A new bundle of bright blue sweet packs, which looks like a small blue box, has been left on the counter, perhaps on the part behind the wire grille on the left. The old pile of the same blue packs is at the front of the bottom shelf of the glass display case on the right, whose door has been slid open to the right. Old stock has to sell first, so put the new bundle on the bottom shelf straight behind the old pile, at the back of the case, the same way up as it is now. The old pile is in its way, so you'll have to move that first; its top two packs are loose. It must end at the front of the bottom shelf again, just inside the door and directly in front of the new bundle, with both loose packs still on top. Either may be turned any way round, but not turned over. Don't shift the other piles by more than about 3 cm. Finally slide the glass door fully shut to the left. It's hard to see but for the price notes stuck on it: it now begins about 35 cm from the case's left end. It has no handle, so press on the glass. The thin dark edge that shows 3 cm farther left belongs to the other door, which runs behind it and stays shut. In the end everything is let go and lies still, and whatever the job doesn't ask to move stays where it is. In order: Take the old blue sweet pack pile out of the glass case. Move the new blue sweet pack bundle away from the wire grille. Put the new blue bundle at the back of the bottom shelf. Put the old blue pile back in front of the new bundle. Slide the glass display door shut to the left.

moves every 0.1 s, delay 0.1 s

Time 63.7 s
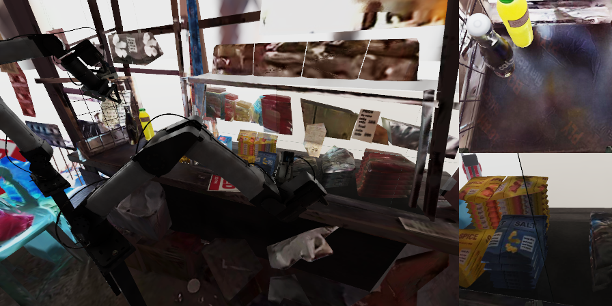C530 R542588381511510599599504488000 L370548456520583552593500464091

R522474509505495496500
R514481513504496503500
R509486516503497503500
R507489516502498503500
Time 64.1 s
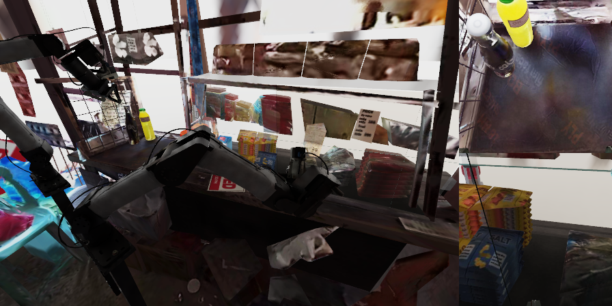C530 R549585384510507599599497490000 L370548456520583552593500464091

R505489511502499504500
R505488509
R505487507
R504489508
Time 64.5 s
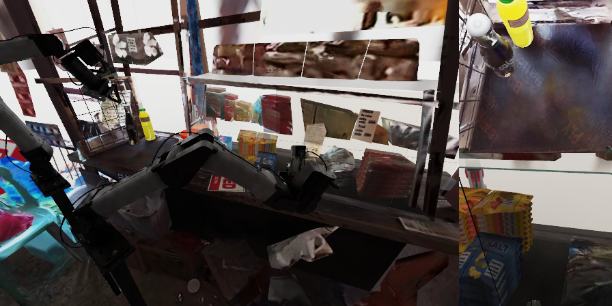C530 R550586387509506599600499491000 L370548456520583552593500464091

R504490510500500501500
R504489510
R505489508
R504489506
